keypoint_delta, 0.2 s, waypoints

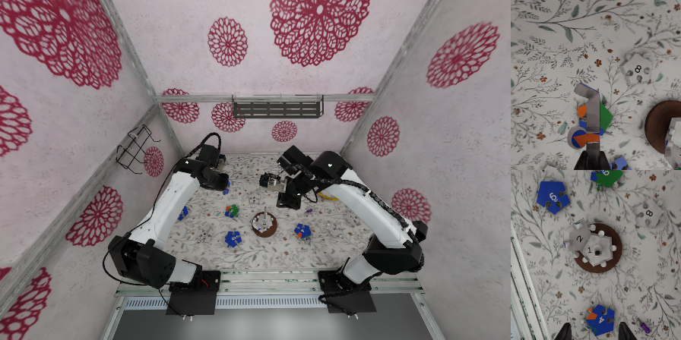R 90 511 275, -35 93 9, 26 0 97, 34. L -145 571 387, 18 91 38, 97 -10 -22, 8. Camera 799, 0 77 64, 100 0 0

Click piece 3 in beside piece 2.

R494518521502493466473496479 L500500500493502502509500498
